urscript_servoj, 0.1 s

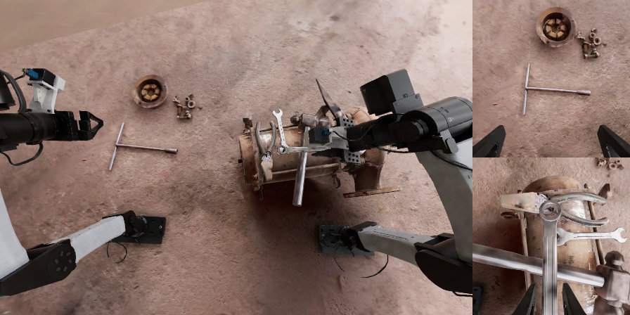R joints 22 88 98 -86 -30 -68, 242 -188 278, 1 54 -84, 100 6 5, 29. L joints 13 76 98 -83 6 11, 277 427 313, 48 0 -88, 0 -100 0, 95. Camera 82 3 774, 25 3 -97, 5 -100 -2
servoj([0.3915, 1.5339, 1.7167, -1.4982, -0.5163, -1.1928]) # right
rq_move(177) # right
servoj([0.2298, 1.3337, 1.7045, -1.4516, 0.1050, 0.1995]) # left
rq_move(0) # left

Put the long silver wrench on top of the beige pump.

servoj([0.3205, 1.5507, 1.7172, -1.5455, -0.5871, -1.3106]) # right
rq_move(255) # right
